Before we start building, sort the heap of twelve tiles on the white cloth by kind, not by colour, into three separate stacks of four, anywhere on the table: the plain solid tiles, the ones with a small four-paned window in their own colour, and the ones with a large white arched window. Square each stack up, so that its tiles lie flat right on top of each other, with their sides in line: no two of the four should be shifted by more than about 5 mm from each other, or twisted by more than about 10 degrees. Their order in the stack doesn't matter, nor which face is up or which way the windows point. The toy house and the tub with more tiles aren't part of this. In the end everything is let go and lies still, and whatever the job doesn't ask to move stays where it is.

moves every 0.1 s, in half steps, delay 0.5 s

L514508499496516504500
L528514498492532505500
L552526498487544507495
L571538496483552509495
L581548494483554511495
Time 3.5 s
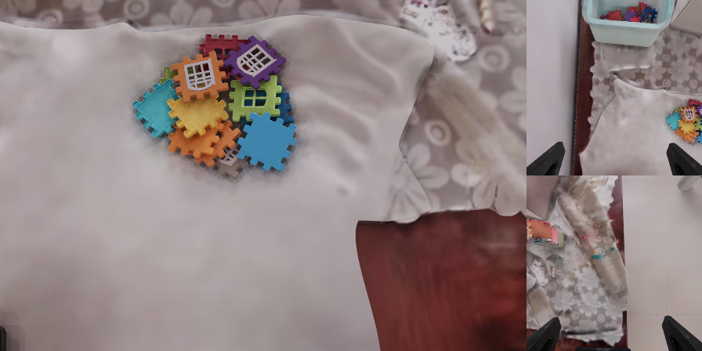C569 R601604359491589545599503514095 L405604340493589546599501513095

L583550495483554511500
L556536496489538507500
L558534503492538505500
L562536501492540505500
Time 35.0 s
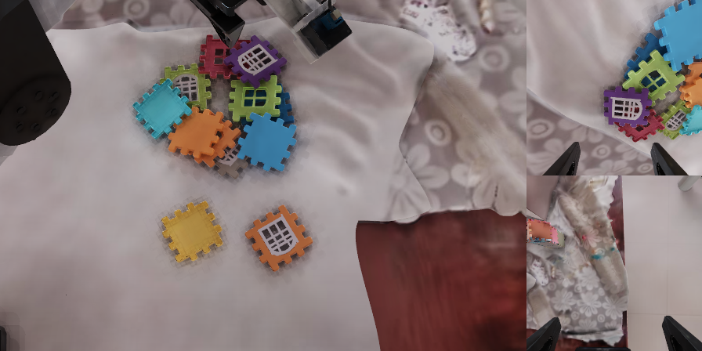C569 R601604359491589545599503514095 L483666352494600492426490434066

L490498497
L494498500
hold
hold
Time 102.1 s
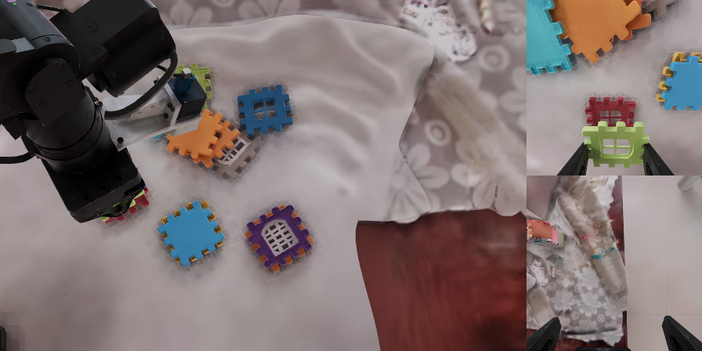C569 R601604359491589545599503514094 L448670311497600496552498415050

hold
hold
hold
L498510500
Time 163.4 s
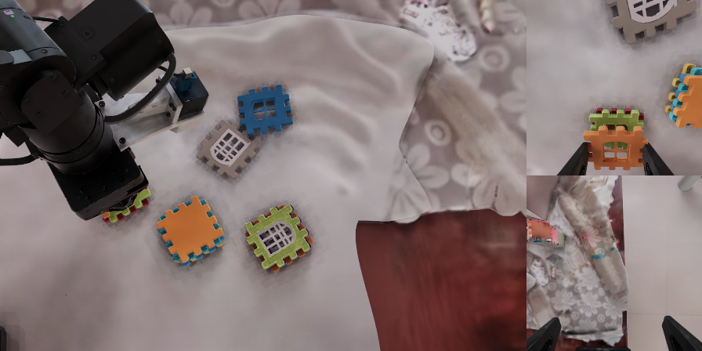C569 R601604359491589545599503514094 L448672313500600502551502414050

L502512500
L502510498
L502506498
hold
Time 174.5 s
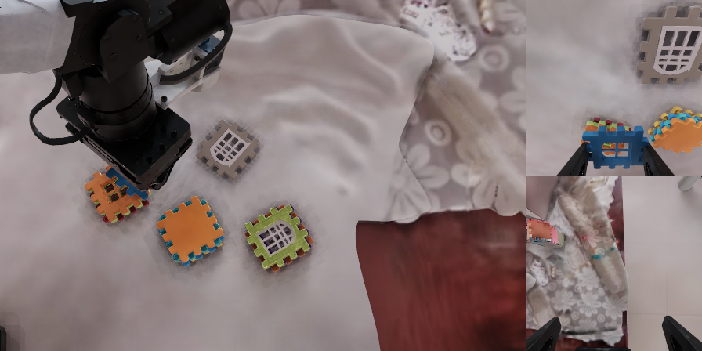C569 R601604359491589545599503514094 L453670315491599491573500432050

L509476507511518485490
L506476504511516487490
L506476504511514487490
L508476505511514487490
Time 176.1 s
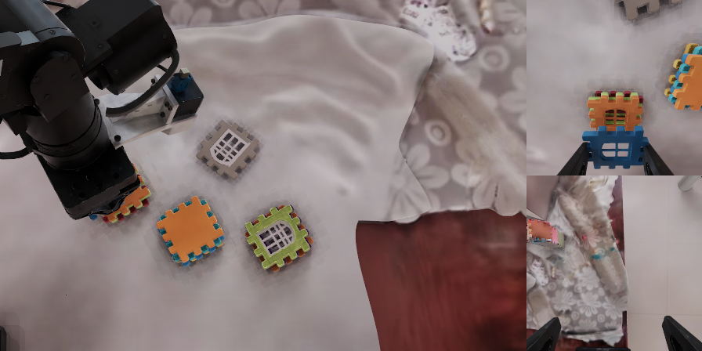C569 R601604359491589545599503514094 L446669311493600497552501415050

L506498502
L506498502
hold
hold
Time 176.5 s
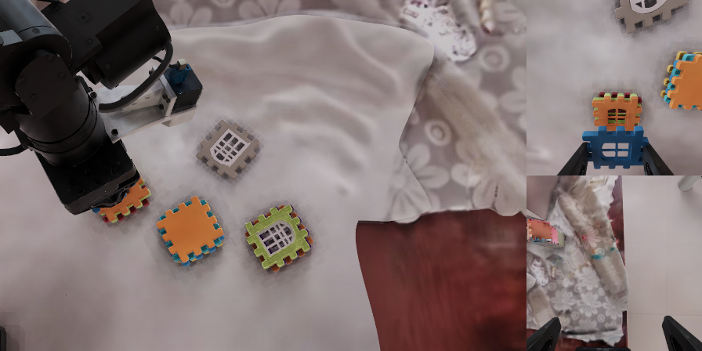C569 R601604359491589545599503514094 L447667312496600499552502414050

L498502498
L498504498
L498504498
L498502498
L498502498
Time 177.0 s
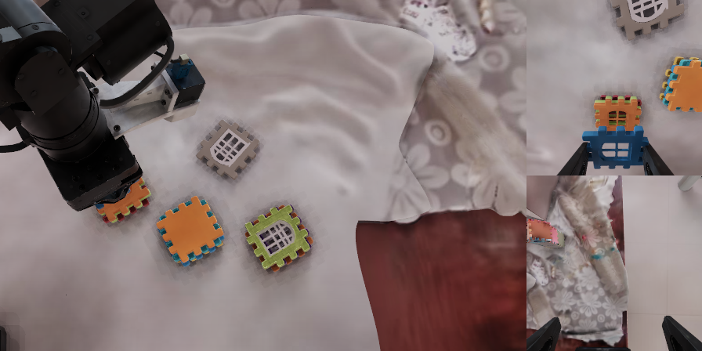C569 R601604359491589545599503514094 L448667313497600500552502414050

L498502498
L498502498
L500510498498500502490
L502518500496502502490
L504524500
L504526502
L504522502
L500522498
L496526496
L493526493
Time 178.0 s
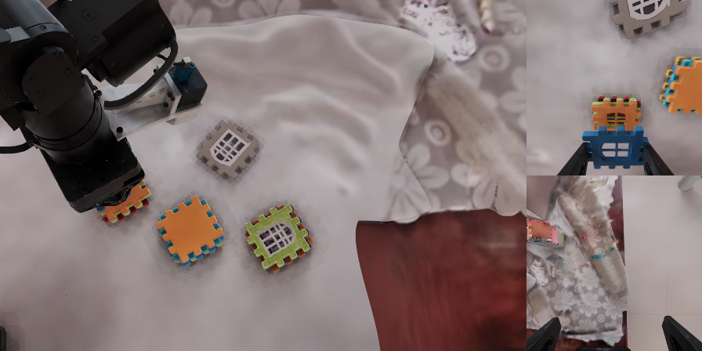C569 R601604359491589545599503514094 L448669313496600498552500414050

L493524493
L494522494
L494516494
L494514494
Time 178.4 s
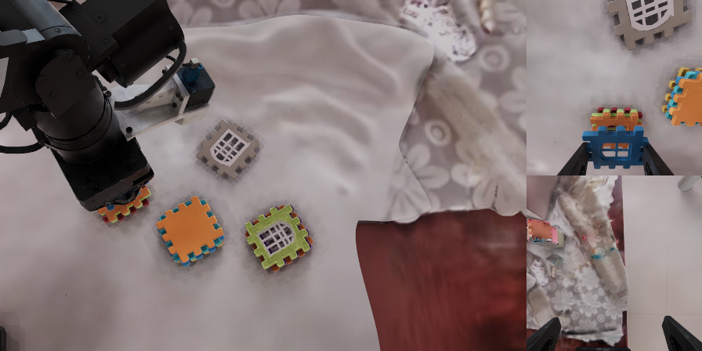C569 R601604359491589545599503514094 L449671314497600499552500414050

L493510491
L491510491
L491510491
L491510491
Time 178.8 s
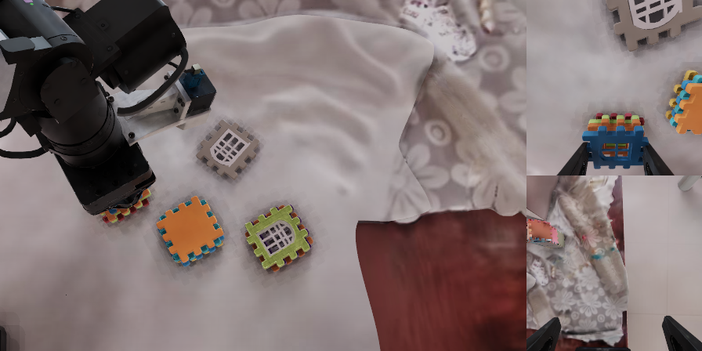C569 R601604359491589545599503514094 L449673314497600499552500414050

L493508493
L496504496
hold
hold
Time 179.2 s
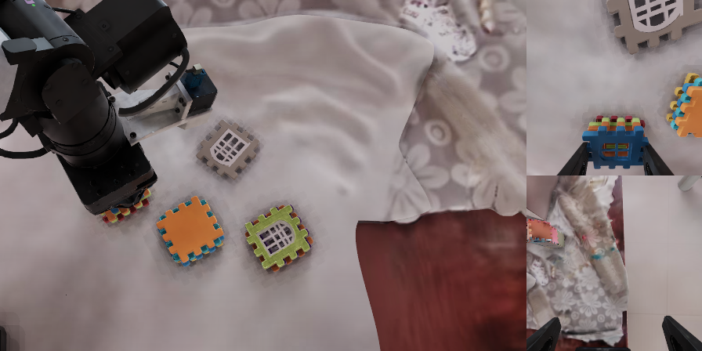C569 R601604359491589545599503514094 L449673314497600499552500414050

hold
L500500500498502500514
L500500500498500500509
L500498500498500500505
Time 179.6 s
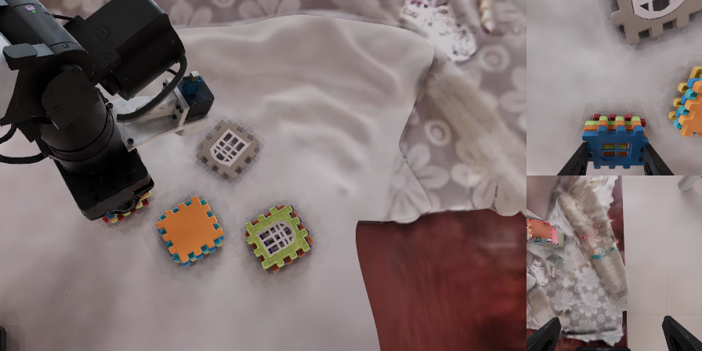C569 R601604359491589545599503514094 L448674313496600498552500414050

hold
L500488500
L502478502
L502456502500500500507
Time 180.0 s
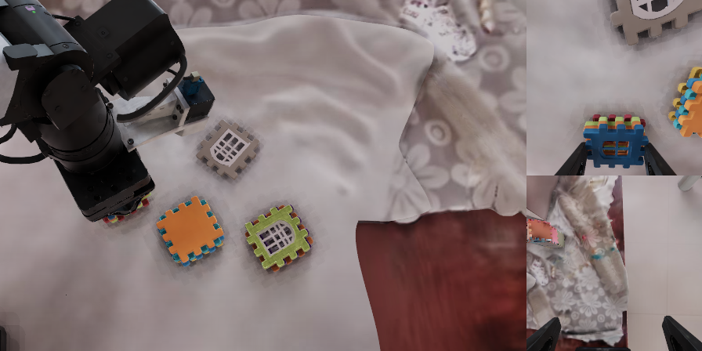C569 R601604359491589545599503514094 L449674313497600498551500414061

L504434504502500498507
L533432515504484496508
L557438521506470494505
L576464524508460495500
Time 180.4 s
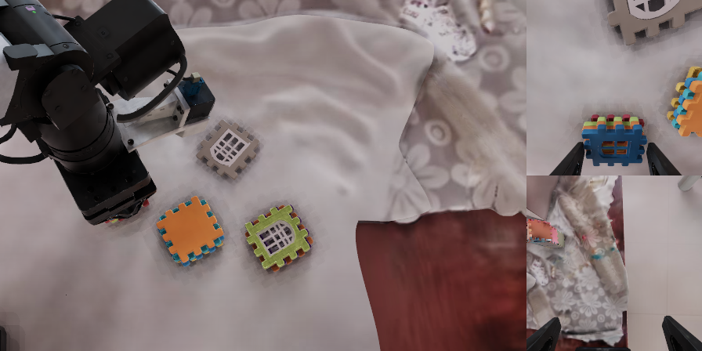C569 R601604359491589545599503514094 L448674312496600497551499414059

L577492520504460498500
L563506517502462500500
L547504518504466500500
L543496519506472498500
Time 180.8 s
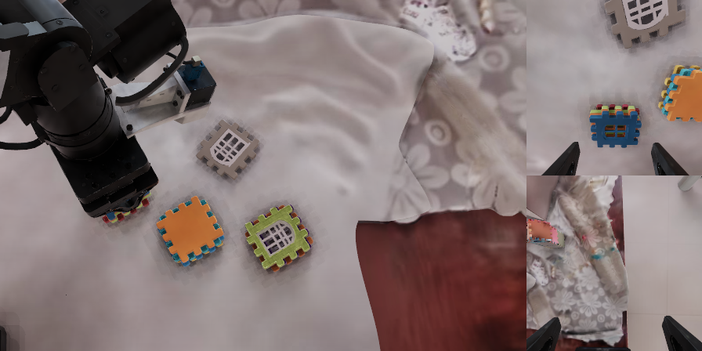C569 R601604359491589545599503514094 L453666315498600499554500416069

L541496517506478496500
L539498517506482496500
L531498515504484498500
L529498514504486498500
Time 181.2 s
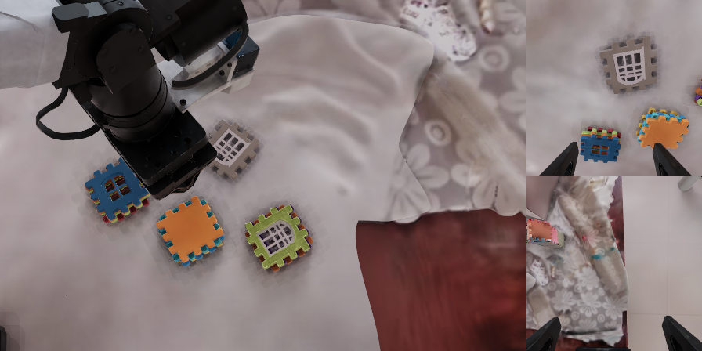C569 R601604359491589545599503514094 L463667317499600499566500425070

L527496514504488498500
L525496512504490498500
L525496512504490498500
L523496512504490498500
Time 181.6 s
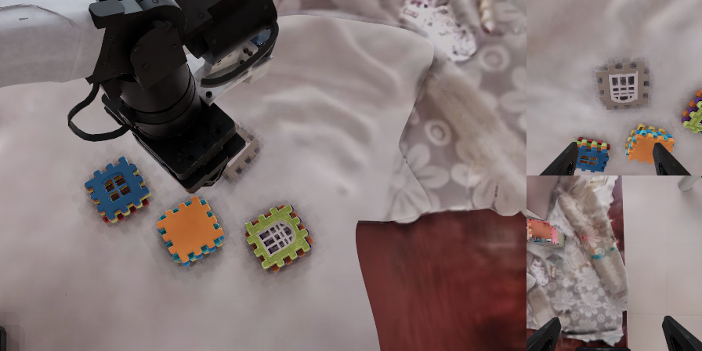C569 R601604359491589545599503514094 L468668318499600500572500430070

L519494510504492498500
L513494509504494498500
L509492507504494498500
L509492509504494498500
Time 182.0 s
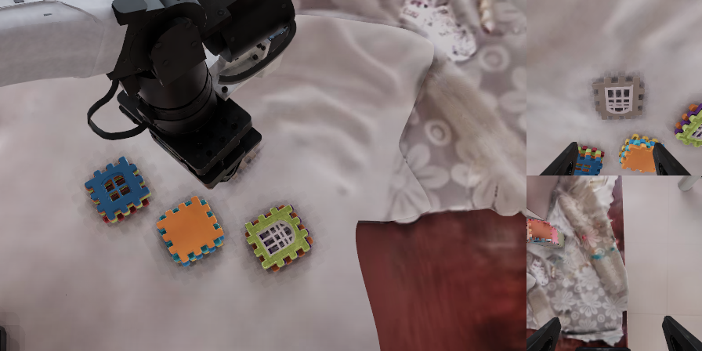C569 R601604359491589545599503514094 L471668319499600500574500433070

L509492509504496498500
L509492507504496498500
L507494507
L502498504
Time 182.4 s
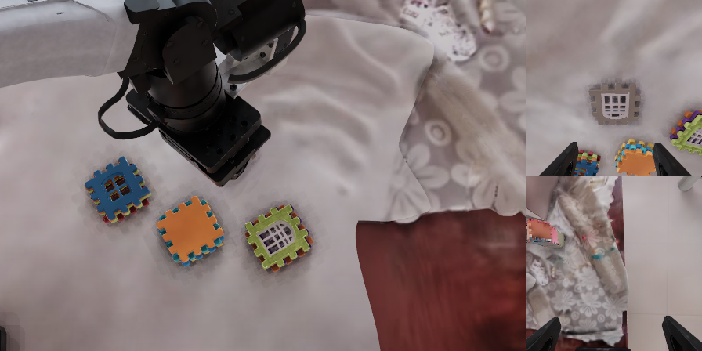C569 R601604359491589545599503514094 L472669320499600500575500434070

hold
hold
hold
hold
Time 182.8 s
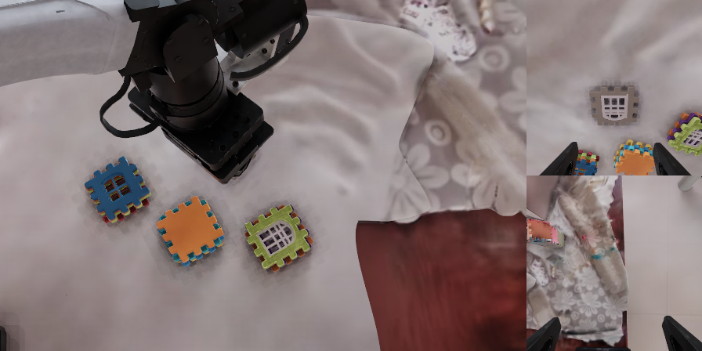C569 R601604359491589545599503514094 L473668320500600501576500435070

hold
hold
L507512509
L513524517502500498500
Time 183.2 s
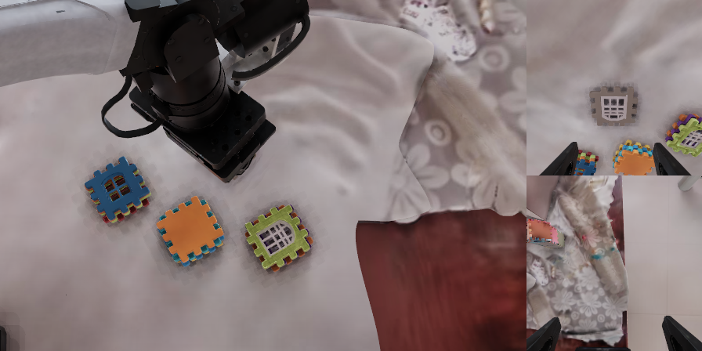C569 R601604359491589545599503514094 L473668320500600501576501436070

L513522517
L513522517
L511520517
L511522515
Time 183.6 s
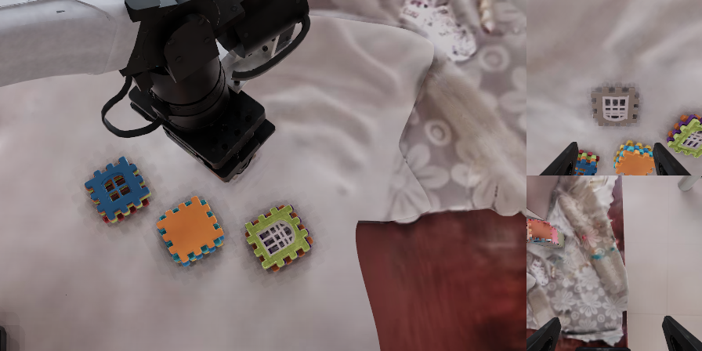C569 R601604359491589545599503514094 L473668321500600502576501436070

L507518513
L505516510
L503514510
L499518508
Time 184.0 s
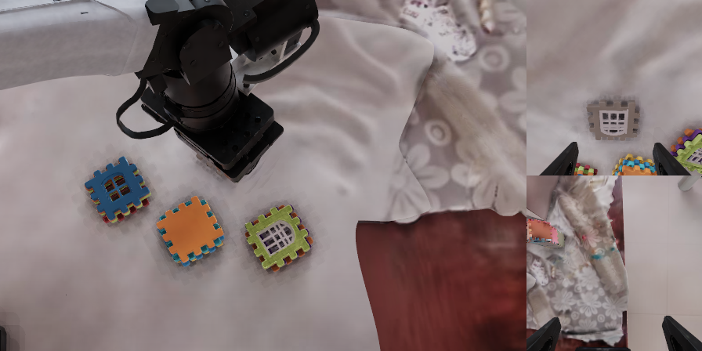C569 R601604359491589545599503514094 L475672322500600502576501436070

L498518506
L494518504
L492520501
L488518499
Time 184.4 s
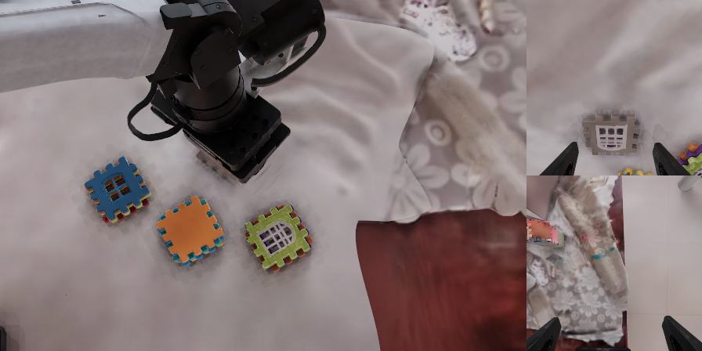C569 R601604359491589545599503514094 L476675323501600503576501436070

L486516499
L486512497
L486512499
L486512499
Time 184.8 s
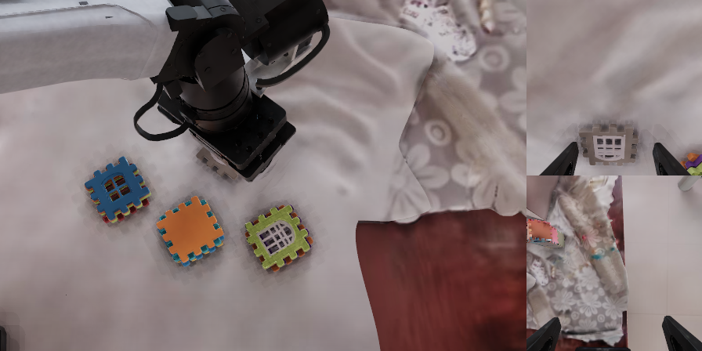C569 R601604359491589545599503514094 L478676324502600504576501436070

L486510497
L488510497
L492506499
L496502500
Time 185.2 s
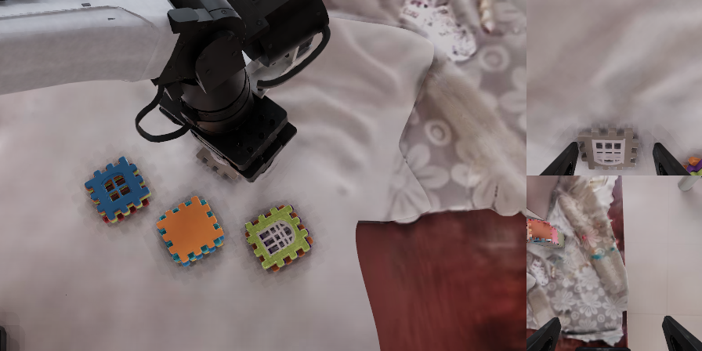C569 R601604359491589545599503514094 L478677324502600504576501436070

L496502500
L496502500
L496502500
L496502500
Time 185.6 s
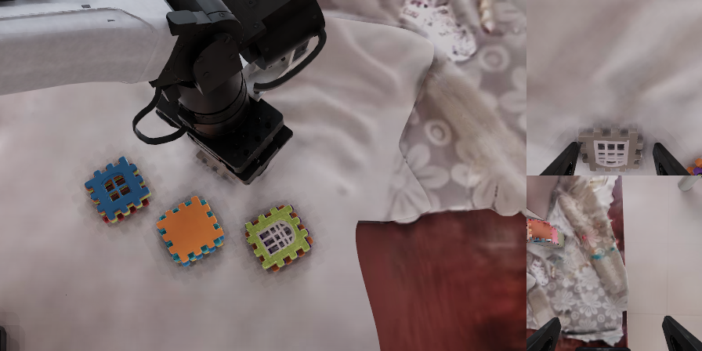C569 R601604359491589545599503514094 L477678324501600503576501435070

L496502500
L496502500
L496502500
L496502500
L496502500
L496502500500498500472
L496502500500498500472
L498502498500500502486
L500500496500500502492
L498500496500500502492
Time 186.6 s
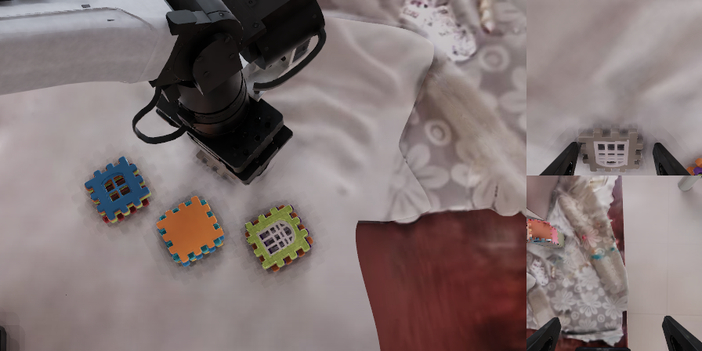C569 R601604359491589545599503514094 L477678324502600503576501435070

L500500496500500502492
L498490496
L498480496
L498458496
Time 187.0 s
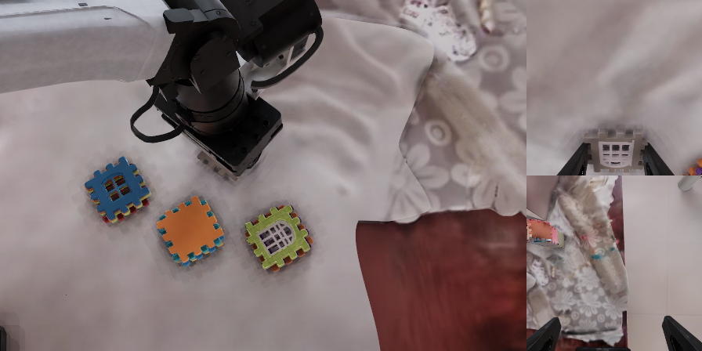C569 R601604359491589545599503514094 L476678324502600503576501436050

L500436498
L516422475500514500490
L540412457500528496490
L541420459502528494490
L549436442502532494490
L549452436500532494490
L552458432500530494490
L549458444503526492490
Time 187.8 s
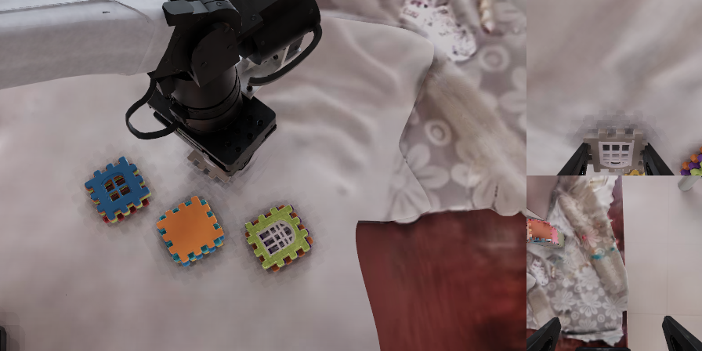C569 R601604359491589545599503514094 L475674322497600500575502434050

L546460454503520492490
L541464463503514492490
L539466467501512492490
L537468469501510492490
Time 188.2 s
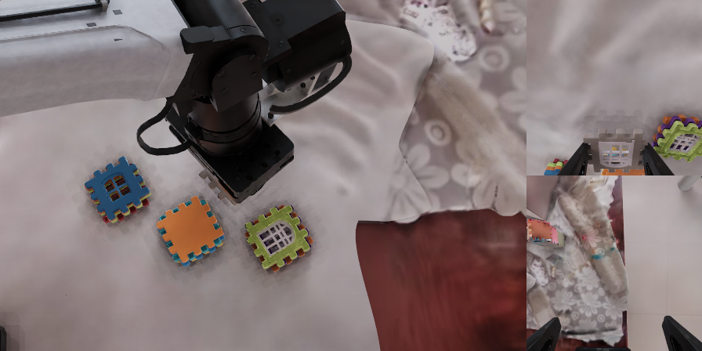C569 R601604359491589545599503514094 L480671312495600500563503423050

L532472472501510492490
L532474474500508494490
L532474474500508494490
L532474474500508494490
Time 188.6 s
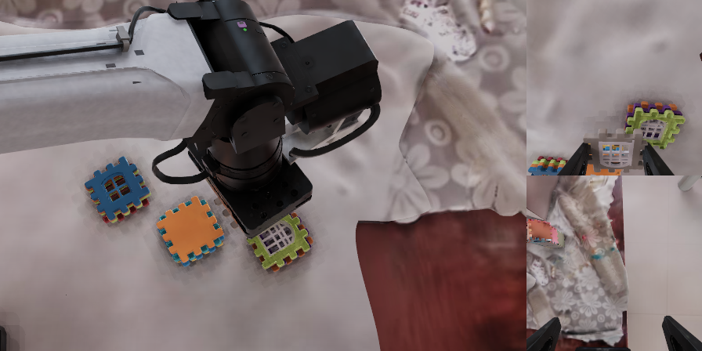C569 R601604359491589545599503514094 L483670306495600500557503418050

L530478474500506494490
L526480478500504494490
L523480484500504494490
L523480488
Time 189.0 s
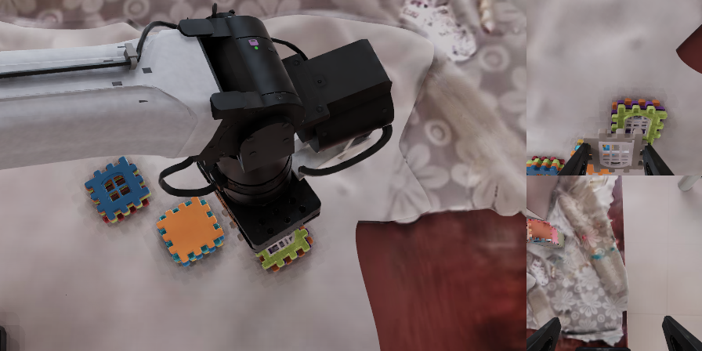C569 R601604359491589545599503514094 L485670304496600500554502416050

L521480490
L521480490
L521480490
L519482489
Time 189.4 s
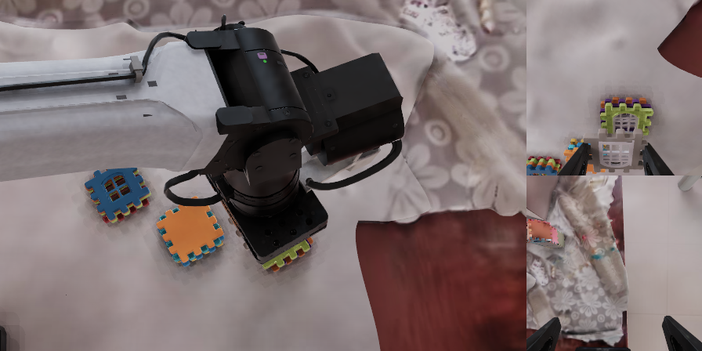C569 R601604359491589545599503514094 L486669302496600500552502414050

L513488493
L504494496
L502496498
hold
hold
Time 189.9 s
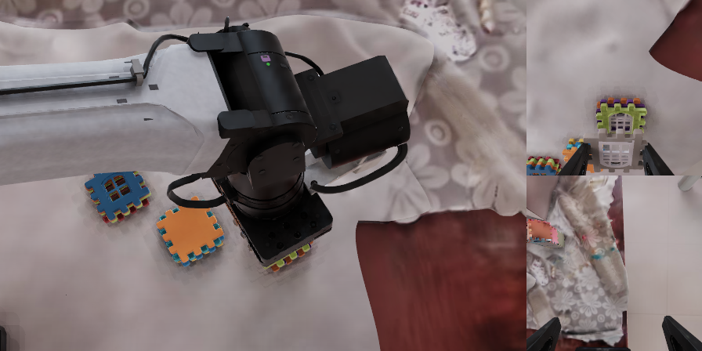C569 R601604359491589545599503514094 L488668301498600501550502414050

hold
hold
hold
L502508500498498500490
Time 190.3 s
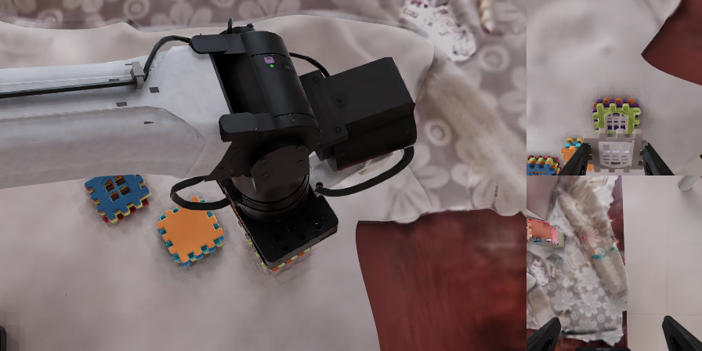C569 R601604359491589545599503514094 L489667300498600501550502414050

L502516502
L504524502
L502530502498498502490
L500532500
L498532500
L498530500
L494532500
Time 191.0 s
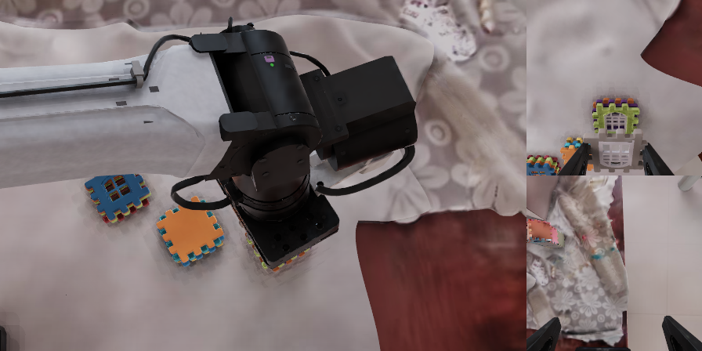C569 R601604359491589545599503514094 L489667300498600501551502414050

L492532499
L490532497
L490528497
L490524497
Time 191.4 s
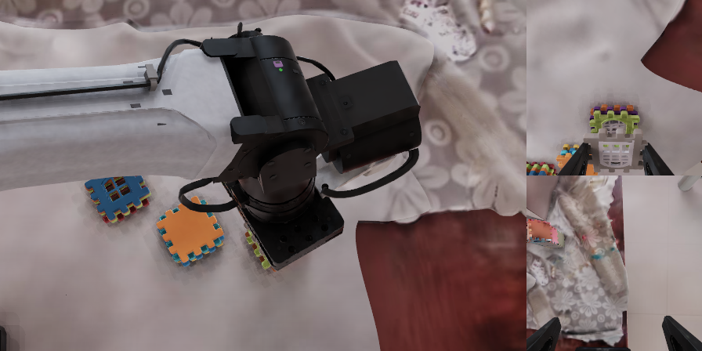C569 R601604359491589545599503514094 L490669301499600501551501414050

L490520499
L490520499
L490520497
L492516497
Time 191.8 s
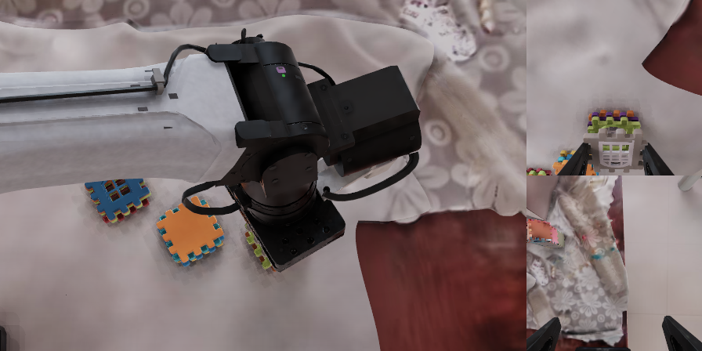C569 R601604359491589545599503514094 L490671301498600501551501414050

L496510498
hold
hold
hold
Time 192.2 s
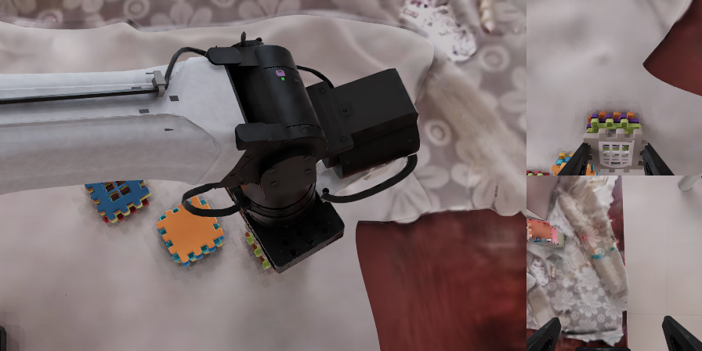C569 R601604359491589545599503514094 L490673300498600500551501414050

hold
L498498500500500502514
L498498500500500502509
L500498500500500502505
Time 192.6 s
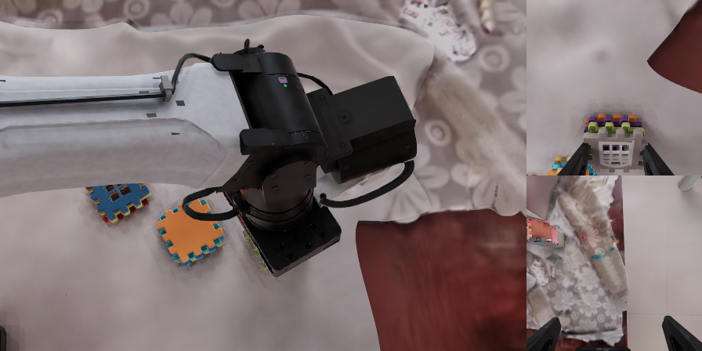C569 R601604359491589545599503514094 L489674300497600500551501414050

hold
L502488502
L502476502
L504452502500500498507
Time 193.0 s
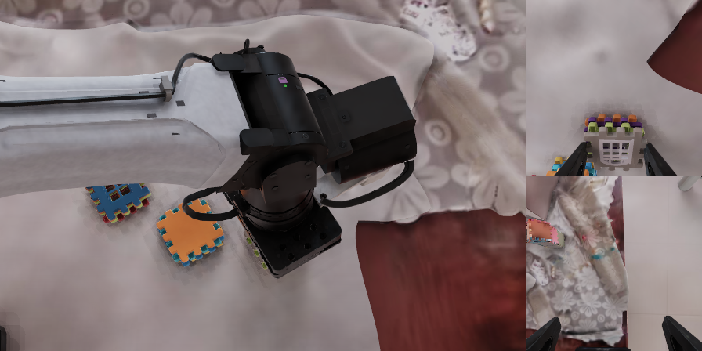C569 R601604359491589545599503514094 L489674300497600500551501414061

L506434502500500498507
L498410502502500496533
L490394499502500496529
L462398495502500496515
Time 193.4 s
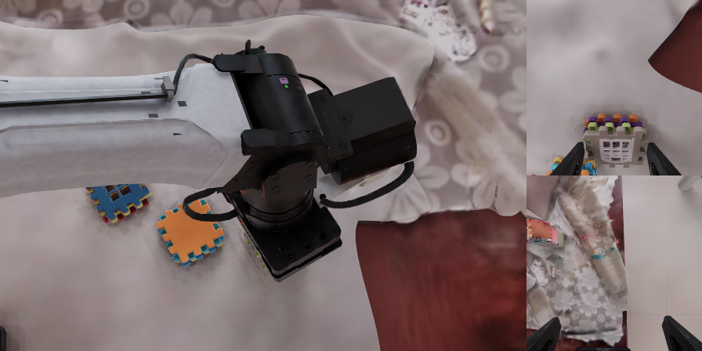C569 R601604359491589545599503514094 L489674300496600500551502414059

L446410494502502494500
L436428493
L444454496
L452476496
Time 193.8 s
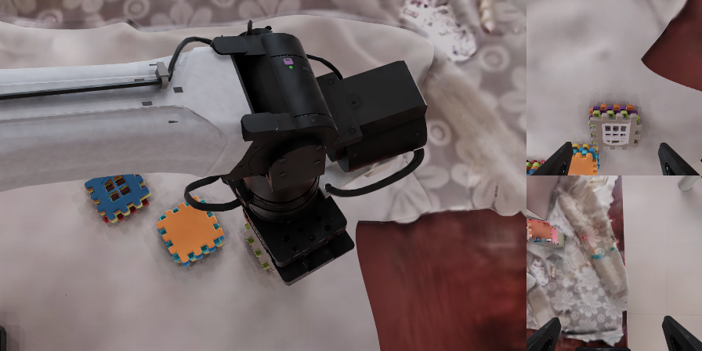C569 R601604359491589545599503514094 L489667300496600499551502414094

L458486497
L460488499
L470482502502504494500
L476480504503504492500
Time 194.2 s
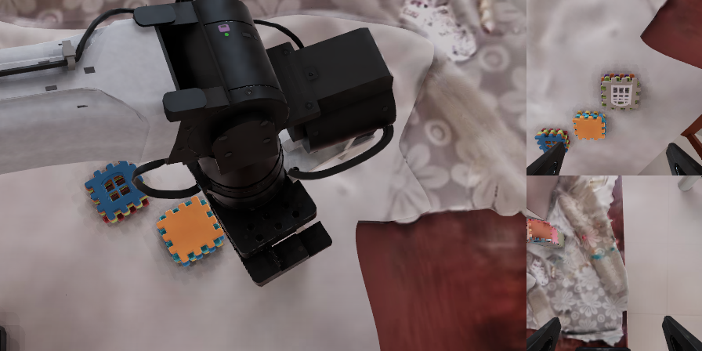C569 R601604359491589545599503514094 L484656299498600500552501415094

L480482502503504492500
L482484503503504492500
L484486503503504492500
L486486503503504492500
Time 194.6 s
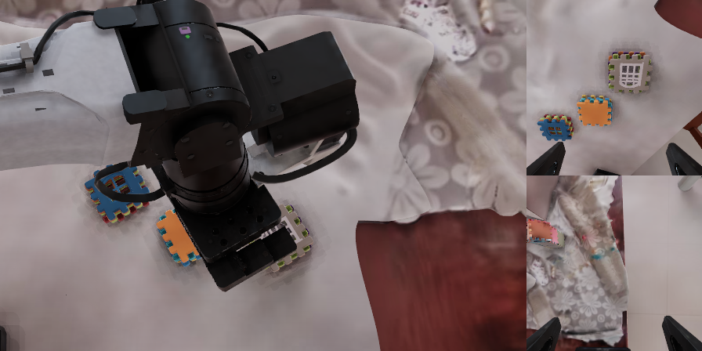C569 R601604359491589545599503514094 L476656298495600499552502415094

L492484503503502492500
L496484504503502492500
L500484504503502492500
L500484504503502492500
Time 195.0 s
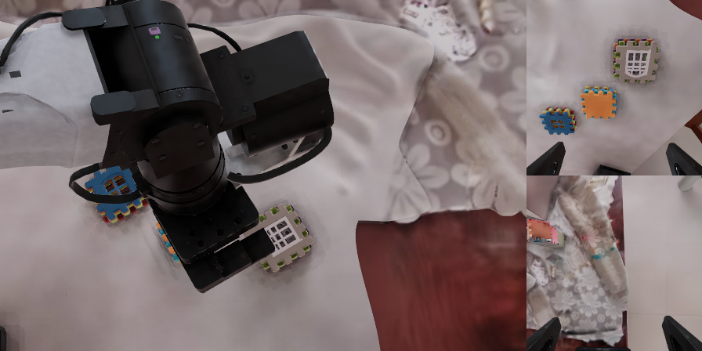C569 R601604359491589545599503514094 L473656298495600499552502415094

L500484504503502492500
L500484504503502492500
L500486504502502494500
L500492502
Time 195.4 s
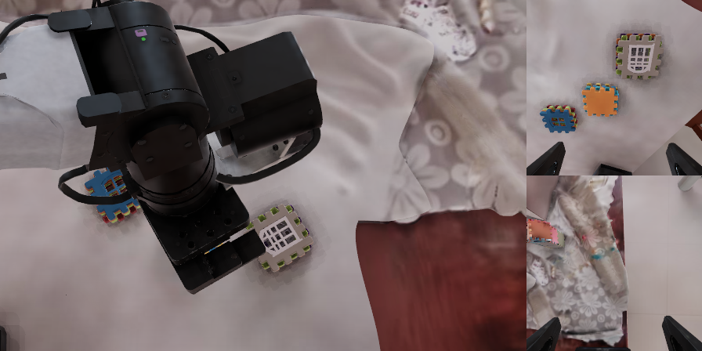C569 R601604359491589545599503514094 L472656297495600499552502415094

hold
hold
hold
hold
hold
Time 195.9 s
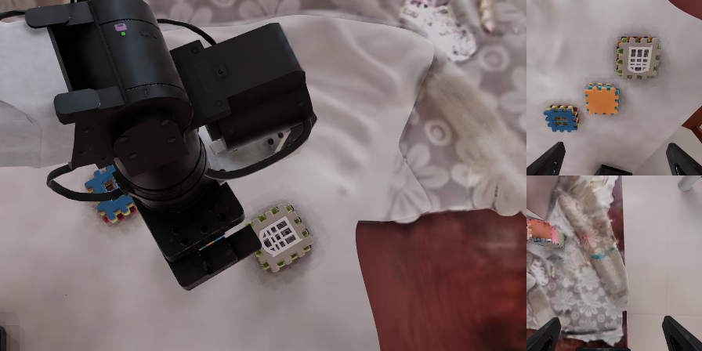C569 R601604359491589545599503514094 L472654298498600500552501414094

hold
hold
hold
hold
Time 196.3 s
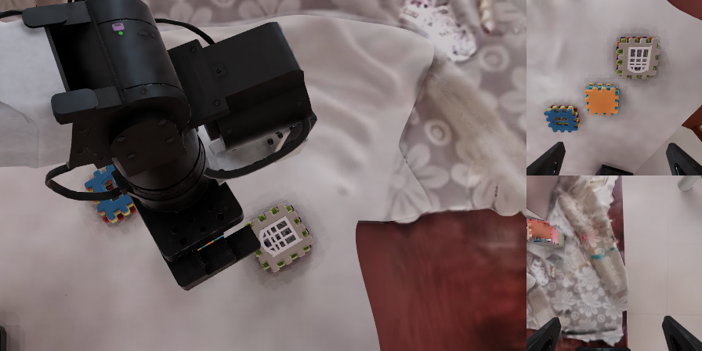C569 R601604359491589545599503514094 L472654298498600500551501414094

hold
hold
hold
hold
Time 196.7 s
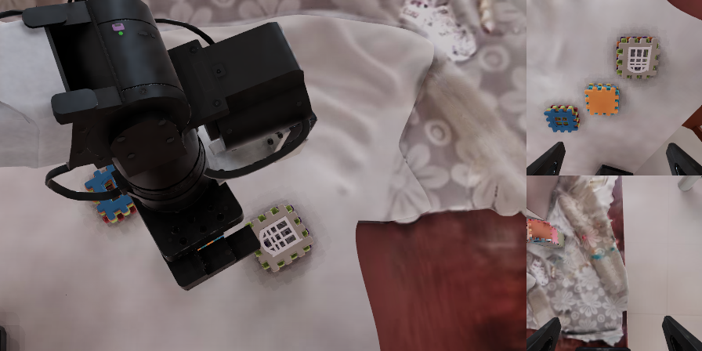C569 R601604359491589545599503514094 L472654298498600500551501414094

done
